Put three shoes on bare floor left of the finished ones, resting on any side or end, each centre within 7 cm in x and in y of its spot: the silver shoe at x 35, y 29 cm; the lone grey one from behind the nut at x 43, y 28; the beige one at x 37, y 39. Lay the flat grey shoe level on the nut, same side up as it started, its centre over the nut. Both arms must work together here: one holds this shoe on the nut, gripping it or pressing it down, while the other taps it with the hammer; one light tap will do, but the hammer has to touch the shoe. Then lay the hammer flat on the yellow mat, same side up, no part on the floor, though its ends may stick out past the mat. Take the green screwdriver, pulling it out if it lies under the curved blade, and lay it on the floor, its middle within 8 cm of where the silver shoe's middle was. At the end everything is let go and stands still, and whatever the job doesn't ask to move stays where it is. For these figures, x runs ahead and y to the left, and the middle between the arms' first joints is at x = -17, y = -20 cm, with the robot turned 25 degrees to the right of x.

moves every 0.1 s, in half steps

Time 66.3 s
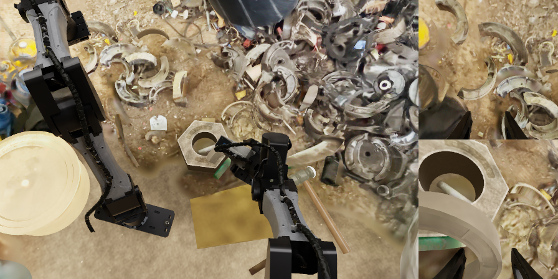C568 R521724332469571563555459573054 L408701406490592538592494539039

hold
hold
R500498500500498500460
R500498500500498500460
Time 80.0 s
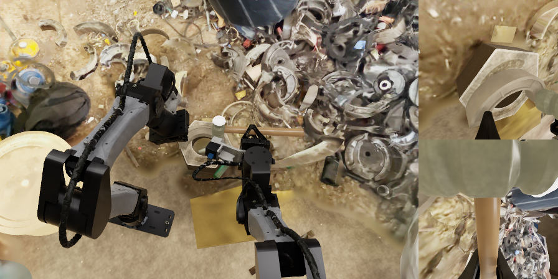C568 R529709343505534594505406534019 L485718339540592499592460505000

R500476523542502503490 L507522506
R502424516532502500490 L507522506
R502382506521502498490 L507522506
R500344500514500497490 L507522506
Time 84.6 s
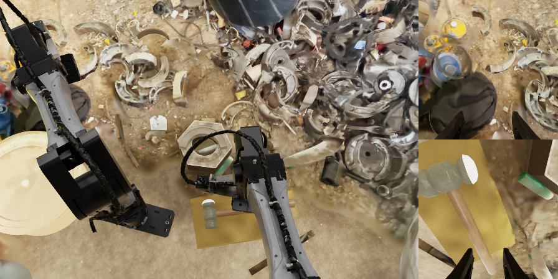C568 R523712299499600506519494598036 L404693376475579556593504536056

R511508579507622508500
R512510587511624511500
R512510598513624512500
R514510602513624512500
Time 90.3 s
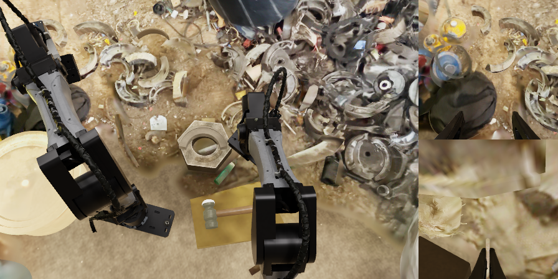C568 R523731335495598518577515438006 L404693376475579556593504536056

R514372514513500501495
R509390522517498500495
R505422513513498501495
R502446506509498501495
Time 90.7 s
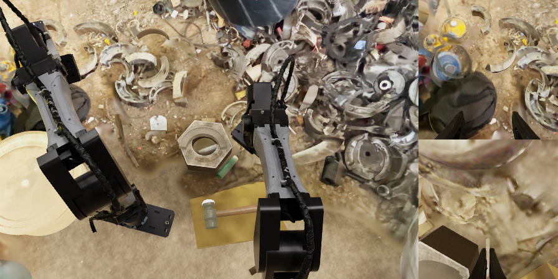C568 R525722336495598520577517438006 L404693376475579556593504536056

R501454508509498501495
R501452515513500501495
R500452517513500501495
R500454517513500501495
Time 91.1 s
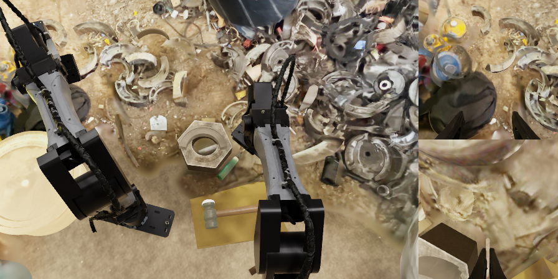C568 R525720336495598521577517439006 L404693376475579556593504536056

R501464515511500500495
R501482508506500500495
hold
R500506500
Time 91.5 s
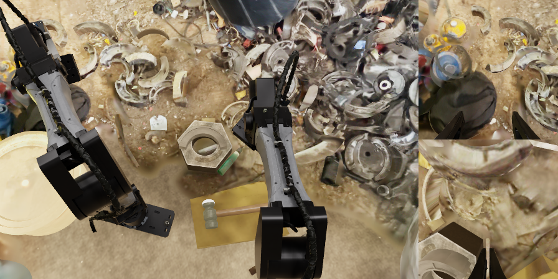C568 R525716337495597525577520440006 L404693376475579556593504536056

R500506500
R500506500
R500506500
R500506500
R500506500
R500506500
R499506498
R499506498
R500504500
R500506500
R499506498
R499506498
R499504498
R499504498
R499506498
R491478493494496502495
R482450488493492505495
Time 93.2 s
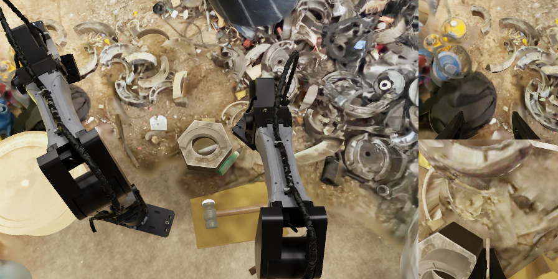C568 R525715337495597525577519440006 L404693376475579556593504536056

R431444499494480507495
R384452511497470510495
R335478510495462510495
R316502507492460512495
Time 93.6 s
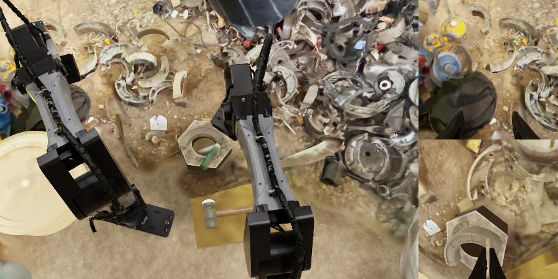C568 R507707340489596525585523453006 L404693376475579556593504536056

R318512506491464510495
R325508508494468511495
R325500514501468513495
R322494517503468514495
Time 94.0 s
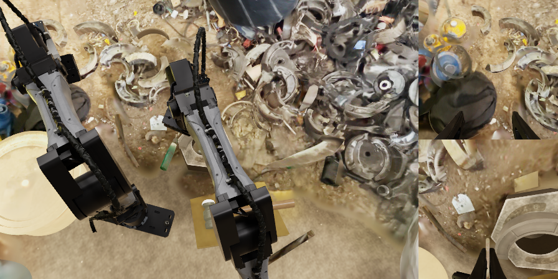C568 R478709343479595522592527472006 L404693376475579556593504536056

R322498522514468518495
R320502522519470523495
R352542510514468520495
R374568517511468517495
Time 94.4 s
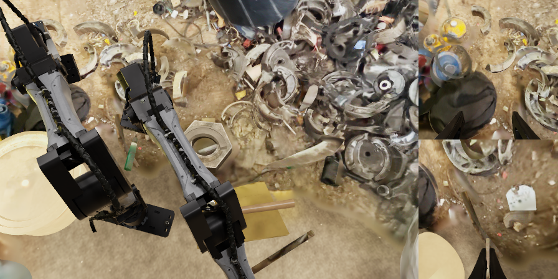C568 R451712344467592523593536491006 L404693376475579556593504536056

R422588515504472509495
R458592514500476504495
R483566511499484503495
R489540511501490504495
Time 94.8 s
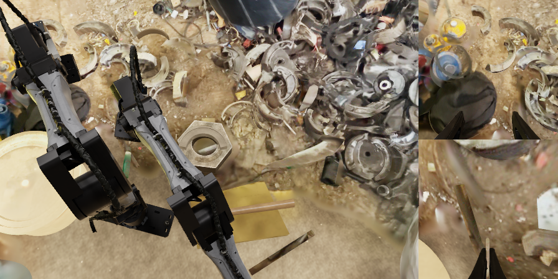C568 R445727344465592518593536500006 L404693376475579556593504536056

R493528509501494502495
R497532508
R499532503496496500517
R499524503496498501517
